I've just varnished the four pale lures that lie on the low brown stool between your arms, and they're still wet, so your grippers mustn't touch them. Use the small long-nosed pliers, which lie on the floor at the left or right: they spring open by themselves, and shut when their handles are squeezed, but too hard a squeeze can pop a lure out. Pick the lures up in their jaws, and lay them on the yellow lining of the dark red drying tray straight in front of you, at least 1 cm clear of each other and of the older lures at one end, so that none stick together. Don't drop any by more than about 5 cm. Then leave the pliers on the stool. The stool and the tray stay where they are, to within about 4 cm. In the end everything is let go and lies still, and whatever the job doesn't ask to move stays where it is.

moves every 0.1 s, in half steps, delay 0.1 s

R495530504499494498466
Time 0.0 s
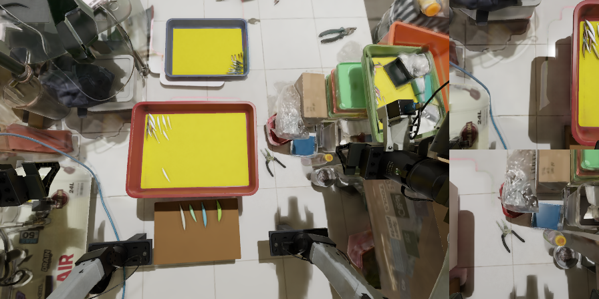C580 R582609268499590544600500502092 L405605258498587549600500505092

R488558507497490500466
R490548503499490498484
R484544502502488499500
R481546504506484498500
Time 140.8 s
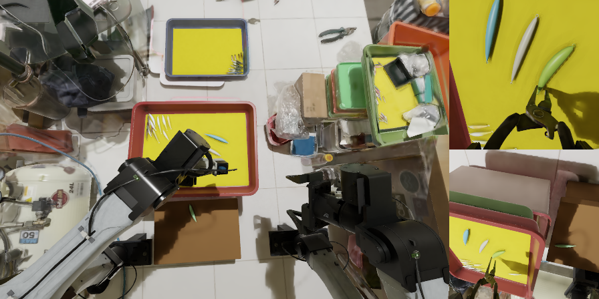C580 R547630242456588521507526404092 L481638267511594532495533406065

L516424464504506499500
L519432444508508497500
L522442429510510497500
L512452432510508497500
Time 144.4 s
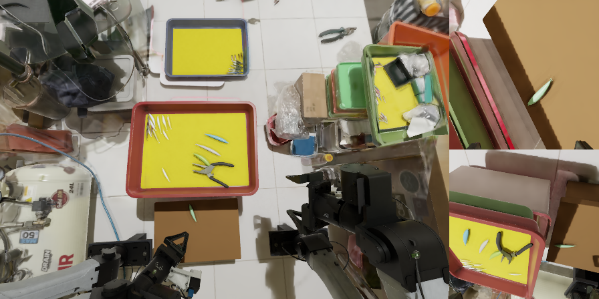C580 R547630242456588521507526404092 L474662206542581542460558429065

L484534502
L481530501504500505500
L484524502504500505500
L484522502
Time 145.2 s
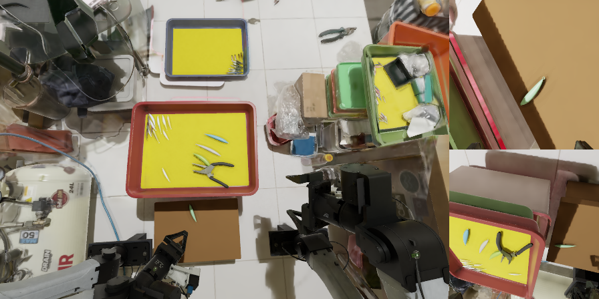C580 R547630242456588521507526404092 L473666206540581542458557430065

hold
hold
hold
hold
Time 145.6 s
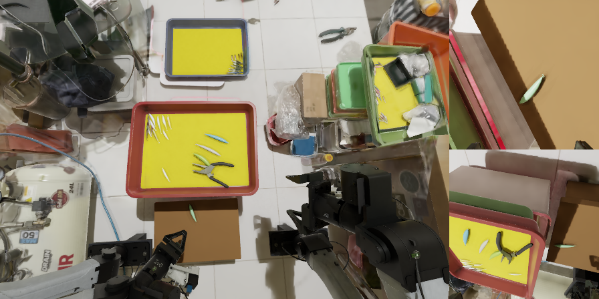C580 R547630242456588521507526404092 L472666206540581543458558430065

hold
R495502504503490498495 L508492487506506505527
R491504504506480495495 L514484475512514509527
R484506509512468493490 L523470463518520514514
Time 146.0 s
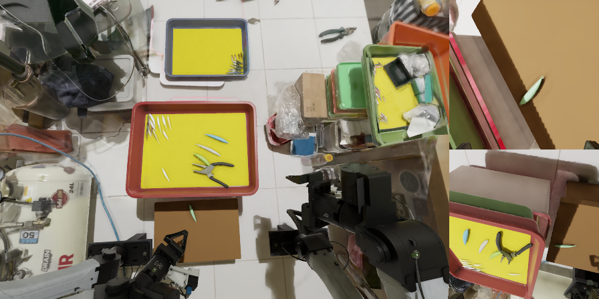C580 R547630242457588520509526404088 L472667204540581543454558433090

R479508513517458493490 L537452456522524516500
R475508513518450491490 L546444451523526515500
R475510513517446490490 L546442451524526512500
R475510513520446490490 L545444452525526514500
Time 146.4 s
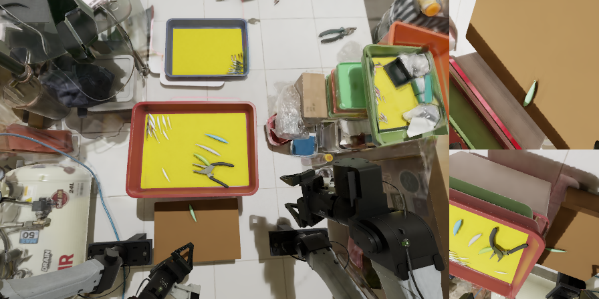C580 R544632244456588517529532410072 L476662196537581546436558450091

R475506516521446492490 L546444451525526514500
R473504515524444492490 L545446450526528515500
R473504515521444492490 L544448448526530515500
R473502515524444492490 L544448448527532517500
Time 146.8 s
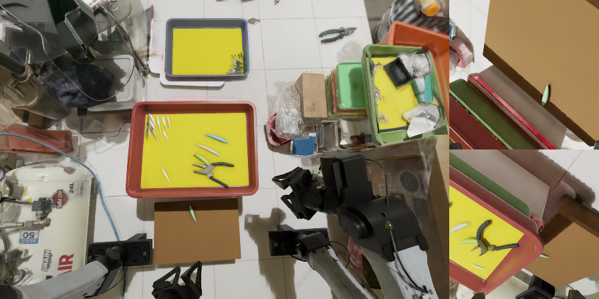C580 R541634245456589513549536421059 L480656188536578551425556466091

R474498519524444492490 L545448447527532517500
R473496520527444493490 L545450447527534520500
R471496521527444493490 L544452445527534520500
R473496520527444493490 L541452445527534520500
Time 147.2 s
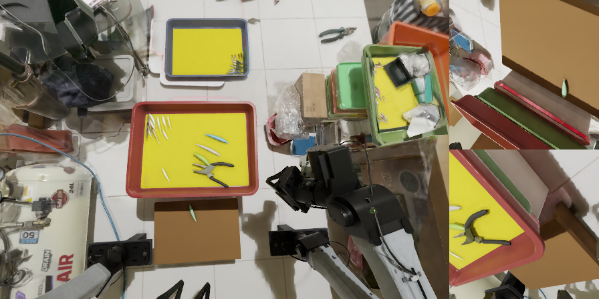C580 R538637247456590508571540442042 L486649179536575556413549490091

R474496522527444493490 L541452445527534520500
R474498522527444493490 L543452444528534522500
R472498523525444494493 L543454444528534522500
R472498523525444494500 L539460449524532519500
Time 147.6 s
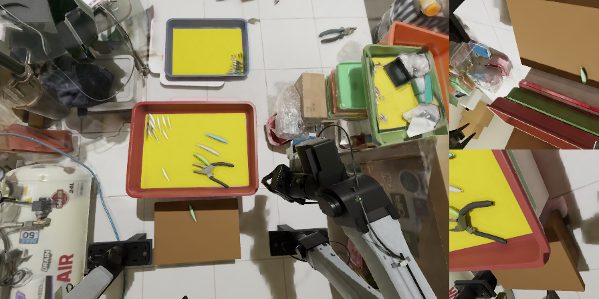C580 R534638249458591504585541466028 L492642170537571560408538511091

R472498523527444493500 L535466457523530518500
R471498521527444493500 L525476474517520513500
R472498523527444493500 L517486485510512507500
R472500523525444494500 L511490495506506505500
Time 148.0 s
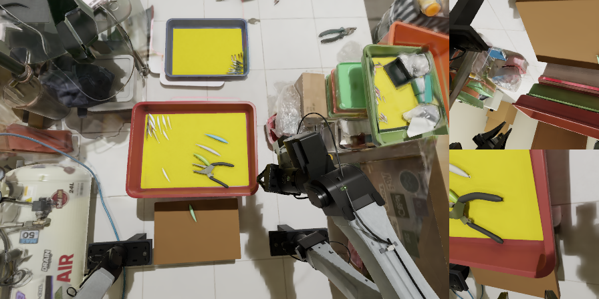C580 R531640251460592502592540493028 L495639165539569561408531524091

R472500523525444494500 L509492496504506505500
R469500522525444494500 L508492494502504503500
R469500522525444494500 L508494494
R469500522525444494500 L508496497
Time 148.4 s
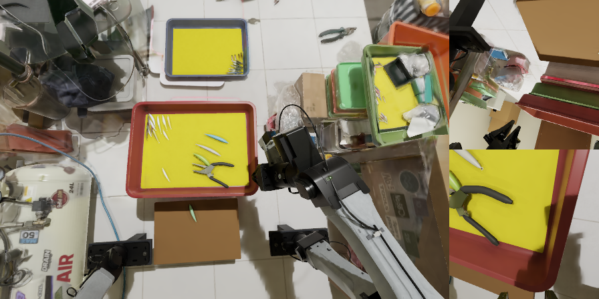C580 R529642253464593501592536517028 L495638164539568561408530525091

R471502524525444494500 L504498499
R471502524525444494500
R469502522525444494500
R469502522525444494500
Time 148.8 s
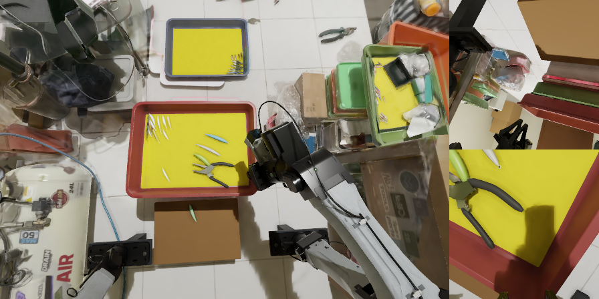C580 R525644256467595500584529546028 L496638164540568561408529527091

R469502522525444494500
R469504522524444495500
R469504522522444493500
R468506521522444493500
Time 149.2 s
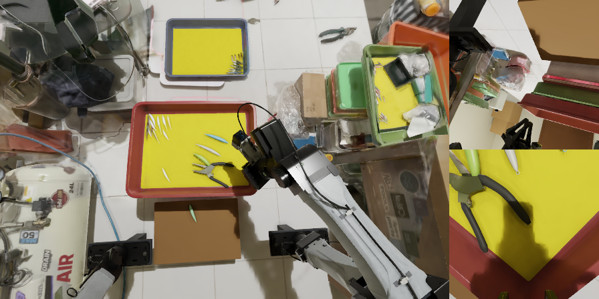C580 R522646258471596500570521568028 L496638164540568561408529527091

R467506522525444494500
R467508522524444495500
R468508521522444493500
R470510520521448495500
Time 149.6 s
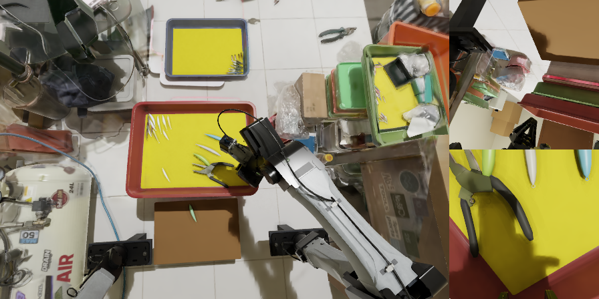C580 R519649261474597502553513584028 L496638164540568561408529527091

R471508518519454496500
R473506517516460495500
R478500514513470498500
R478502511512476499500
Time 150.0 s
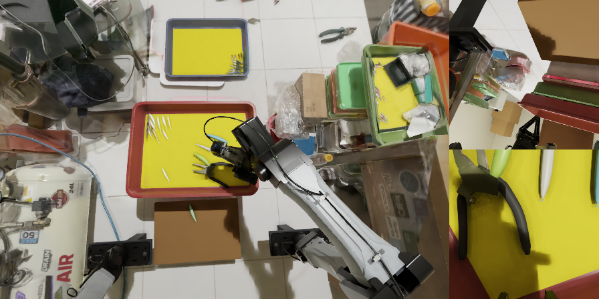C580 R517652263477597503535506593028 L496638164540568561408529527091

R478504511510478500500
R477510509509478498500
R480512507507480500500
R484506505506486501500
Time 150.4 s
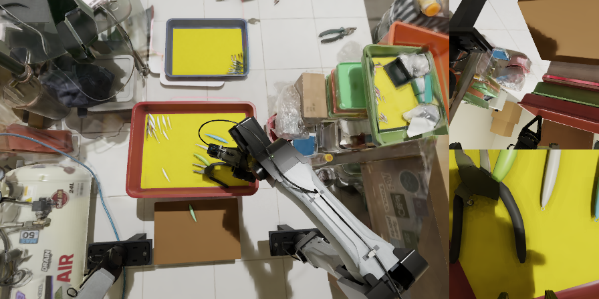C580 R516653264477597505526501597028 L496638164540568561408529527091

R488502501504490499500
R489504498502494499500
R489504498
R488504497
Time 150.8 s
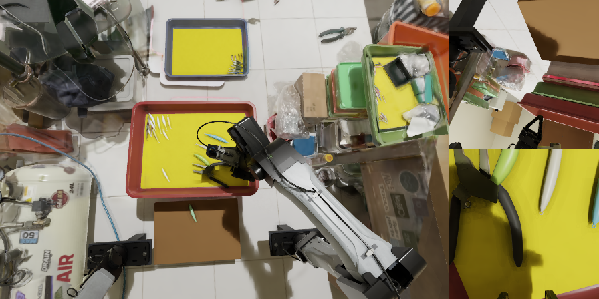C580 R515653265477597506523499597027 L496638164540568561408529527091

R490502500
R494500499
R496500501
R497498502
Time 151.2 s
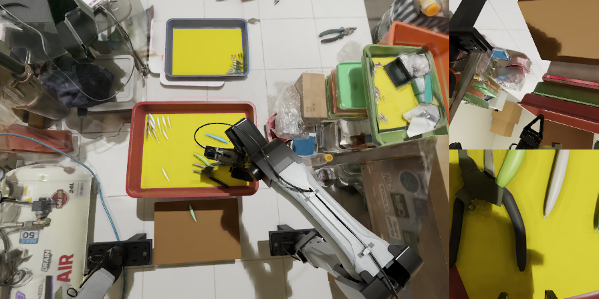C580 R514654264477597505522500598027 L496638164540568561408529527091

R497498502
hold
R498496501
R498496501
R498496501
R498496501
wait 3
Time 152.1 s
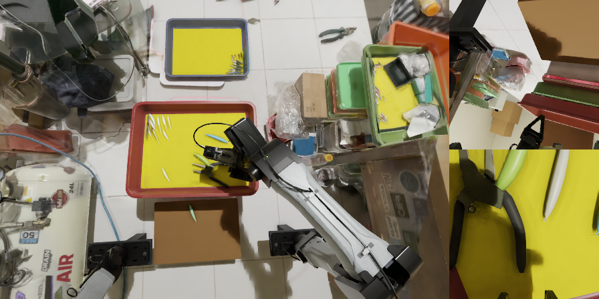C580 R514653264477597506522499598027 L496638164540568561408529527091

hold
R494516499
R489530498
R488544494497504500500
R497560485492506496500
R506564481490506493500
